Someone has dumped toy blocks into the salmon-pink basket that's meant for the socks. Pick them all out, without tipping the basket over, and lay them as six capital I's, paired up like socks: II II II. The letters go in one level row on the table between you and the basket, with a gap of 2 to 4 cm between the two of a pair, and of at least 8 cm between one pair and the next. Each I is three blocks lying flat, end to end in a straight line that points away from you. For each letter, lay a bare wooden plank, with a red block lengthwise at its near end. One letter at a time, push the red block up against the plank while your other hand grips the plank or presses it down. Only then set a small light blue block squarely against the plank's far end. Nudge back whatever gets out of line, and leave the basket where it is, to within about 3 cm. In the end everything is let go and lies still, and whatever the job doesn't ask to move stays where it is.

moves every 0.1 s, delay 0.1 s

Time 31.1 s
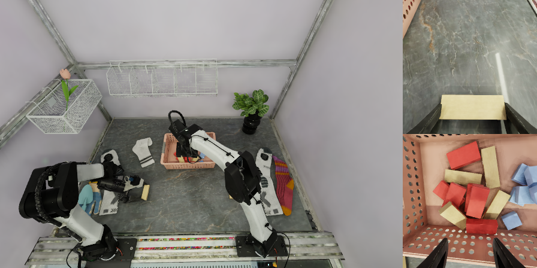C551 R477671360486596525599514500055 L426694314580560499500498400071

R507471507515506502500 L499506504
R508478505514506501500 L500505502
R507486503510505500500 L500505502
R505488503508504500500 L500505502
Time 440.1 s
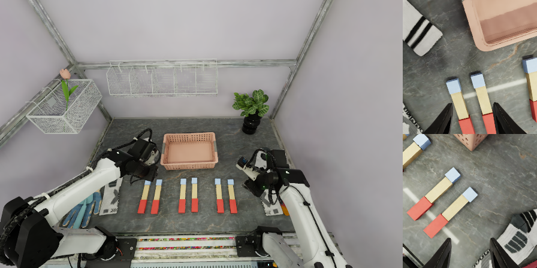C551 R545663318467589531572502570048 L439669325509595529595500470050

L471494484501524496500
L475493484503525495500
L479495484505524495500
L482495484505523495500
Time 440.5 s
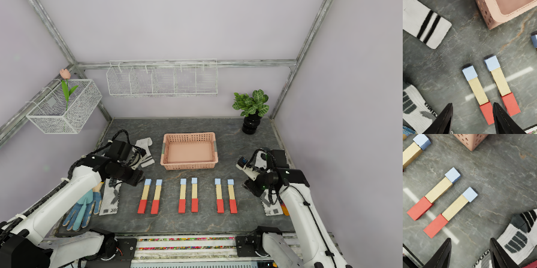C551 R545663318467589531572502570048 L426667320517594528589498454050

L492496490504518496500
L496496492505517496500
L497498492505515496500
L494498491505513496500
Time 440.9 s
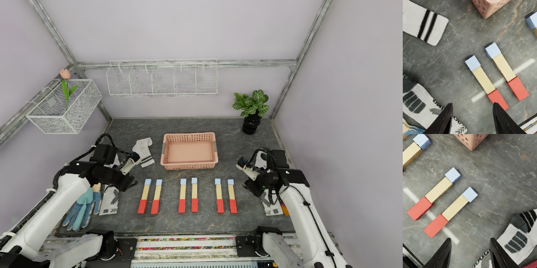C551 R545663318467589531572502570048 L420666316523593529581498442050

L496496494505511496500
L499497497504510497500
L500497497504509497500
L500498496504508497500
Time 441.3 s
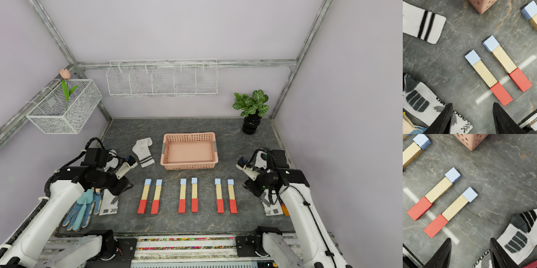C551 R545663318467589531572502570048 L417666313526592531577499436050

L498497496505508496500
L498497496505508496500
L500497498504507496500
L503498500503506497500
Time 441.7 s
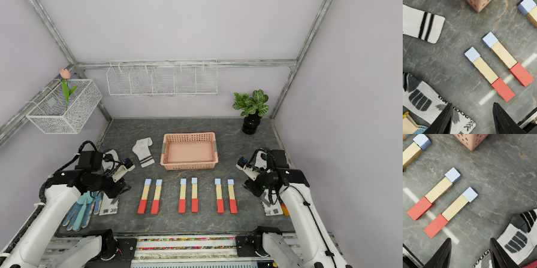C551 R545663318467589531572502570048 L415666311528590533574502432050

L505498502502505497500
L504498503502503497500
L504498503501503497500
L504498503501502496500
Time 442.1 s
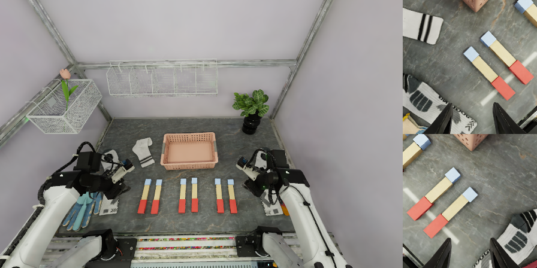C551 R545663318467589531572502570048 L415666311529590533572502430050

L504498503501502496500
L504498503501502496500
L503498503501502497500
L503499503501502497500
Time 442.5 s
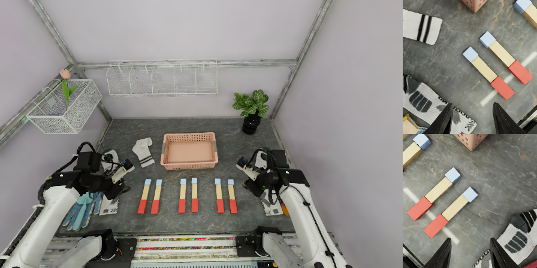C551 R545663318467589531572502570048 L415666311530590533571502430050

L503498504501502497500
L503498504501501497500
L503498504501501497500
L503498504501501497500
L503498504501501497500
L503498504501501497500
L503498504501501497500
L502499504
L501499503
L500499503
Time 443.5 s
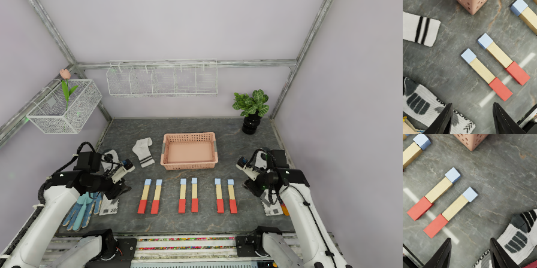C551 R545663318467589531572502570048 L416665311532589532571500430050

L499499503
L499499503
L500499503
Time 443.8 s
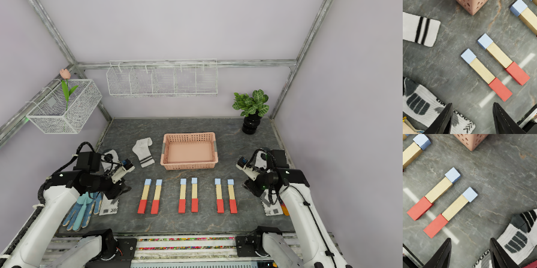C551 R545663318467589531572502570048 L416665311532589532571500430050

done
